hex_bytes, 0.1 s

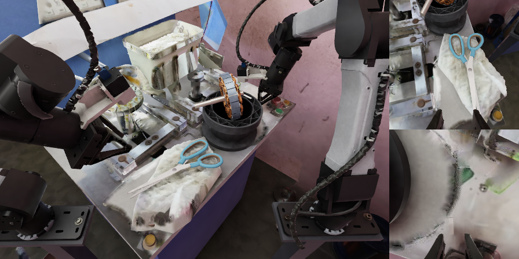R 224 467 600, -23 97 5, 32 2 95, 24. L -131 309 272, 56 72 40, 58 0 -81, 33. Camera 506, 0 71 70, 100 -1 0

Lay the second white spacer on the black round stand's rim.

7F27F1830800800800BC4800800800800800800A1F
